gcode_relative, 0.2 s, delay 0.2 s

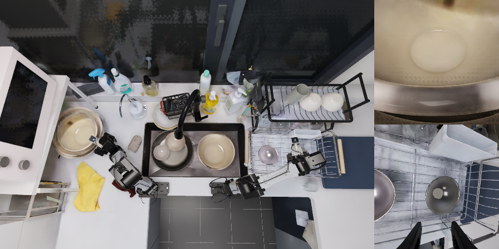R 170 -578 415, 35 -38 -86, 4 -91 42, 39. L 276 578 260, 34 78 -52, 92 -40 0, 94. Camera 3 7 1533, 29 1 -96, 1 -100 -1

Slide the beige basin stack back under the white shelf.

T1 G91 G1 X0.0 Y0.0 Z0.0 A0.0 B0.0 C0.0 S39.9
T2 G91 G1 X11.0 Y27.2 Z-0.8 A0.0 B0.0 C0.0 S94.4
